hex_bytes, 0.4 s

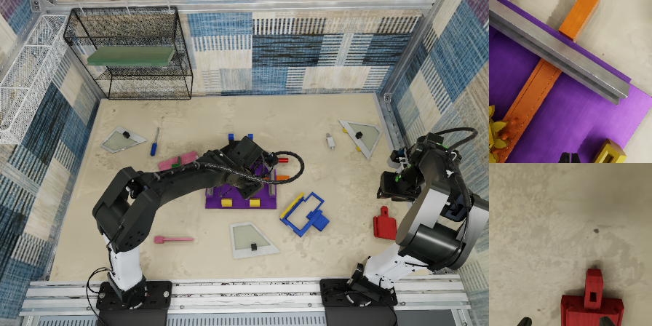R 414 816 363, -8 100 6, 98 9 -16, 41. L 17 824 406, 37 90 22, 51 0 -86, 0. Camera 898, -2 86 51, 100 2 0

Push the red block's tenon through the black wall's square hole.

8078027F680580B8018A8800800800800800800FFF
